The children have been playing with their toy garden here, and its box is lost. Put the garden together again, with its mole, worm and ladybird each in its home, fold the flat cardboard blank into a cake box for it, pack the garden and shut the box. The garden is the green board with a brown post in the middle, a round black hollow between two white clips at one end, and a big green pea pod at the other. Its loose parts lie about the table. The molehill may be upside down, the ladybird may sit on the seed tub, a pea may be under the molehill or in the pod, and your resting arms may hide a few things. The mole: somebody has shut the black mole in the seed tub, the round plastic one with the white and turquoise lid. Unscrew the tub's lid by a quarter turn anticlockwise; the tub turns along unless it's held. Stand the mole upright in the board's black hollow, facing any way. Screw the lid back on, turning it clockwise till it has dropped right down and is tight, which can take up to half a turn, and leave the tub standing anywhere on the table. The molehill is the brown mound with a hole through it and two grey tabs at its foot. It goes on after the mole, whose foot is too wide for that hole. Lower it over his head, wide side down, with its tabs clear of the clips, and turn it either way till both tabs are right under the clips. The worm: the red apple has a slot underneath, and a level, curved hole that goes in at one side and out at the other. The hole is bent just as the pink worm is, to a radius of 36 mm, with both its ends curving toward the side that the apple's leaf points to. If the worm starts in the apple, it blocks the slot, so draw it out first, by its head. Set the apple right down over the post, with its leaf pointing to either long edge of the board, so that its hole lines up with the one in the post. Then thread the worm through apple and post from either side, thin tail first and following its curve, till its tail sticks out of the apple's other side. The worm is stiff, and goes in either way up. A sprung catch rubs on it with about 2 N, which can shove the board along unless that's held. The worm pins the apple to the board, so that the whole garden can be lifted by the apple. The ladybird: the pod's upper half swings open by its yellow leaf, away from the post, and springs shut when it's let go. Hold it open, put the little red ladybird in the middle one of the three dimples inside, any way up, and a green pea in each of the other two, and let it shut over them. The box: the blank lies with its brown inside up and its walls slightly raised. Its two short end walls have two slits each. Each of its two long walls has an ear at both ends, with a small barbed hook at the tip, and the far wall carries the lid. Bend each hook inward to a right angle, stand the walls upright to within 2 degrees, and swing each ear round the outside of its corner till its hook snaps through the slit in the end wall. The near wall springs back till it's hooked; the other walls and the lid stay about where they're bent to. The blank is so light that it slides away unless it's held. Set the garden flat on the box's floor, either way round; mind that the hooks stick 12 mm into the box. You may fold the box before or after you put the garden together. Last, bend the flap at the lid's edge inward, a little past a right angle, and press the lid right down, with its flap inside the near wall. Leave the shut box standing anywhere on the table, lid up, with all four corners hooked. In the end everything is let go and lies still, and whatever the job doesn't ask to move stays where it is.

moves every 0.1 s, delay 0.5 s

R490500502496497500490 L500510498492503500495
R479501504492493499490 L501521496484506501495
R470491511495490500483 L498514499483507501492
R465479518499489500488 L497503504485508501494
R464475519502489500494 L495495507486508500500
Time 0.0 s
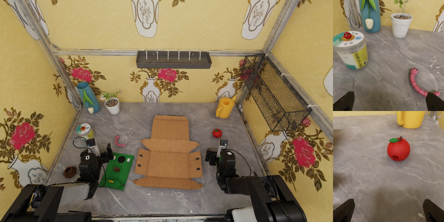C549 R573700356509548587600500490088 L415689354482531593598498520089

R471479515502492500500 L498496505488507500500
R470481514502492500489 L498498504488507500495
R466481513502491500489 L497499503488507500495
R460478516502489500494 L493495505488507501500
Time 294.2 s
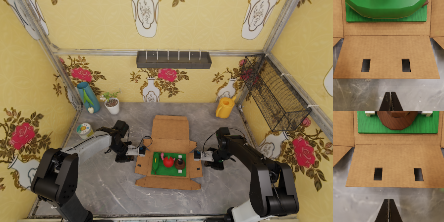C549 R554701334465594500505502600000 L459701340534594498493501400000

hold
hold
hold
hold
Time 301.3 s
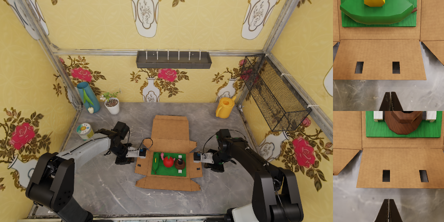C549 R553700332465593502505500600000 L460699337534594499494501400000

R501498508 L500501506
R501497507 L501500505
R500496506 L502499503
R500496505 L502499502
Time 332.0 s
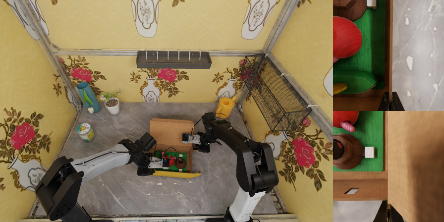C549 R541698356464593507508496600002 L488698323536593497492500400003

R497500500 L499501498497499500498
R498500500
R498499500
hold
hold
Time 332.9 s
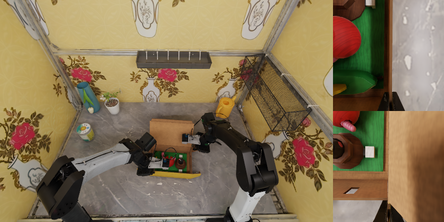C549 R541698355464593506507496600002 L488698323536593495492498400003

R513501498505486499532
R524504499503493497507 L499502497
R528506496501499497500 L499502496501503500498
R530507493499503496500 L499502496500503500498
R531510489497506495500 L499502496500503500498
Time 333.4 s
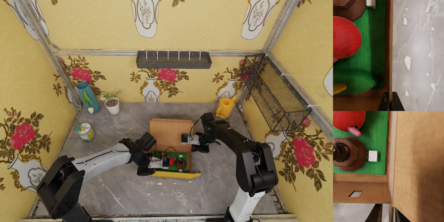C549 R538697354460592505496493600041 L488698323536593495495497400003

R530514487496508494500 L499502496
R528516484495509493500 L499502496
R526516482494510492500 L499501497
R524516481493510492500 L500501498
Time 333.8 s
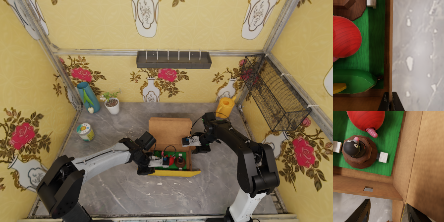C549 R538695354457590506484486598047 L488698324537593496496497400003

R523516480493511492500
R522517483493511491500 L501500498
R519516485493511491500
R517516489494511491500
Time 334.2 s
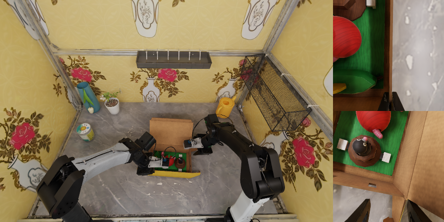C549 R539694351455589508483483597047 L487698323536593496493498400002

R517517491494512491500
R517517492494513491500
R516517493495513491500
R514517493495513491500
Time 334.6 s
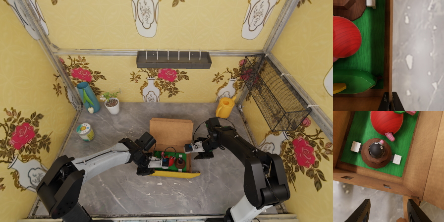C549 R539694345454589506482484597047 L487698323536593496493498400002

R514518494494512490500
R516519496494512490500
R513519496493512491500
R510518496493512492500
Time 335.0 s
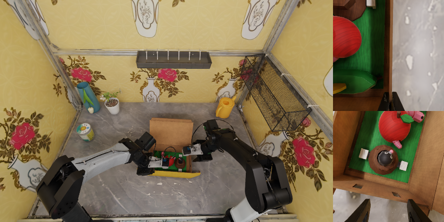C549 R536694342454588505482485597047 L487698323536593496493498400003

R508518496493511493500
R507518496493511494500
R507518495493510495500
R510518496493510495500
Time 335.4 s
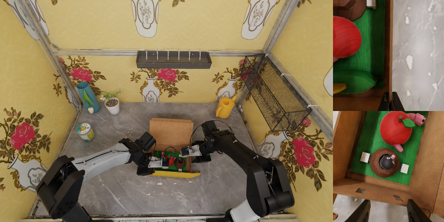C549 R535694341456589507482484597047 L487698323536593496493498400002

R513518497493511494500
R513517497493511494500
R513517497493511494500
R514517497493511495500
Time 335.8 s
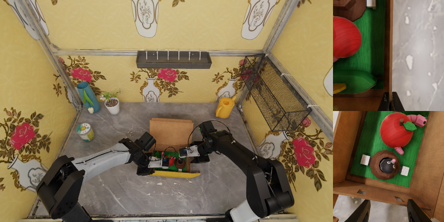C549 R533694341457590507482484597047 L487698323536593496493498400002

R514517497493510495500
R514517497493510495500
R513517497493509495500
R514517497493509494500
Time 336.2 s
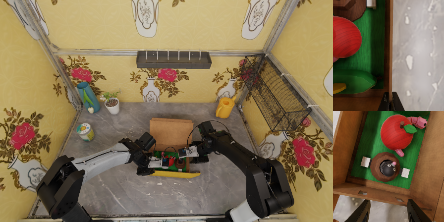C549 R533694341457590507482484597047 L487698323536593496493498400002

R514517497493509494500
R514516497493509494500
R514516497494508494500
R514516497494508494500
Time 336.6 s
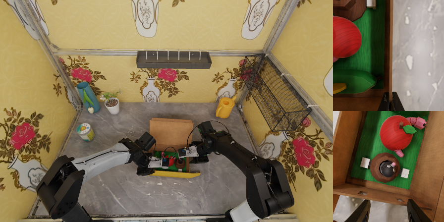C549 R533694341457590507483484597047 L487698323536593496493498400002

R514516497494508494500
R500500500500500500500
hold
hold
hold
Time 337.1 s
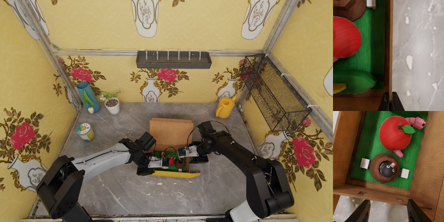C549 R533694341456590507484484598047 L487698323536593496493498400002

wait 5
R502499498
R503496496498500499500
R505492496
R505487497
R513485503500504499485
R520484512502508498485
R528485519504511497475 L498501499
R531485524506513497483 L497501499501503502498
R530487523506513496491 L497501499501503502498
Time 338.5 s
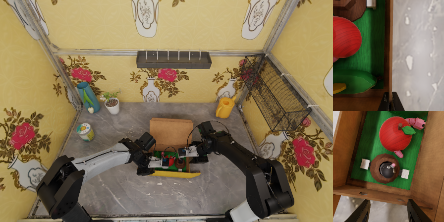C549 R533694340456590506484486598047 L488698323537593496494498400002

R527488521506511496483 L497501499501503502498
R525488520506510495483 L497501499501503502498
R523487520506509495500 L497501500501502501498
R521487519506508495500 L497501500
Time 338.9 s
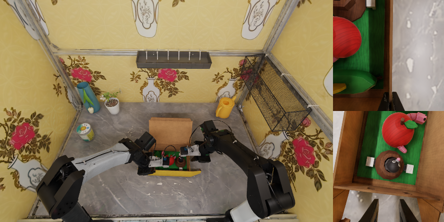C549 R537693341457590507491488599017 L488698324538592496496497400003

R521489517506507495500 L498501500
R521490516506507495500
R521490516506507495500
R519490515505507495500
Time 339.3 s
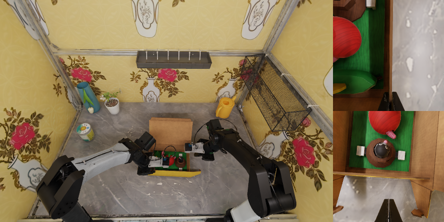C549 R542692344458590510499488599000 L488698324538592496495497400003

R518490514505506495500
R516490513505505495500
R514490513505504496500
R513490513506504496500
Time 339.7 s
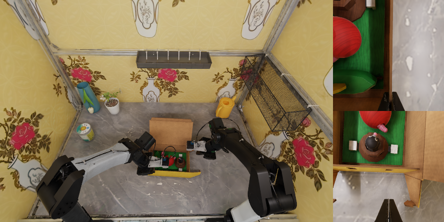C549 R544692346459591513503487599000 L488698323538593495494497400003

R513490513506504496500
R513490512505503496500
R511491510505503496500
R507492507504502497500
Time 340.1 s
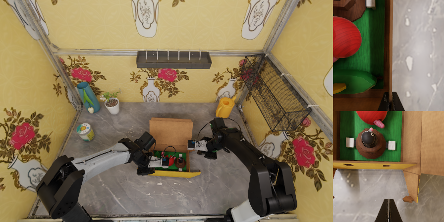C549 R545692346460591513504488599000 L488698323538593495494497400003

R503497502
hold
hold
hold
